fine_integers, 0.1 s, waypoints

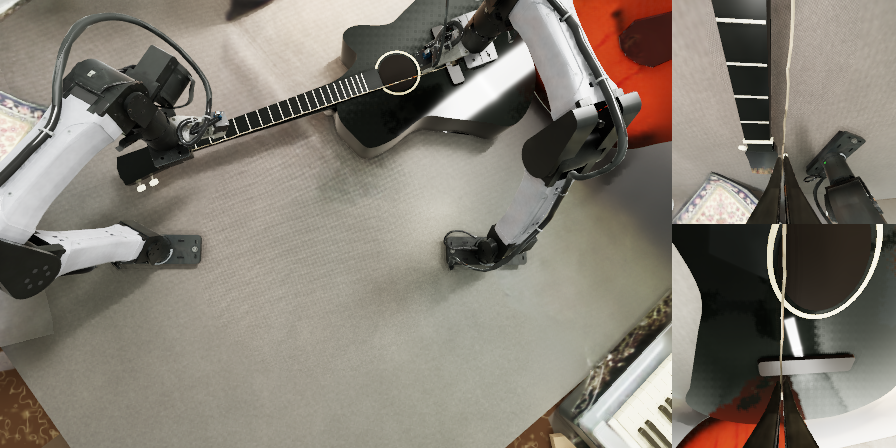R 411 -280 150, 10 0 -100, 92 37 9, 1. L 200 299 149, -2 5 -100, -93 -38 0, 1. Camera -3 9 825, 8 -4 -100, 1 -100 4
41087,-27997,15033,17197,25321,891,74,20022,29903,14872,-25831,17370,623,71

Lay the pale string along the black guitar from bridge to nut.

44778,-27018,13911,17356,25446,1269,0,22791,30561,14057,-25768,17809,197,0
